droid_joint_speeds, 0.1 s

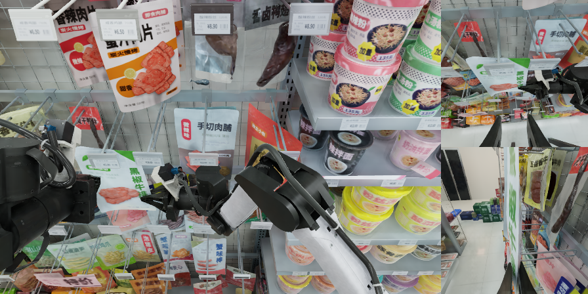R joints 43 146 76 65 -41 -3, 350 205 1303, 11 99 -6, 99 -11 -1, 4. L joints -13 33 50 -50 -6 -4, 218 242 1522, 84 -7 -54, -9 -100 0, 25. Camera -104 13 1908, 73 0 -68, 0 -100 0

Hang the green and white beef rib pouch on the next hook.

[-0.09, -0.04, -0.21, 0.14, -0.10, -0.01, 1.00, 0.00, 0.00, 0.00, 0.00, 0.00, 0.00, 0.72]
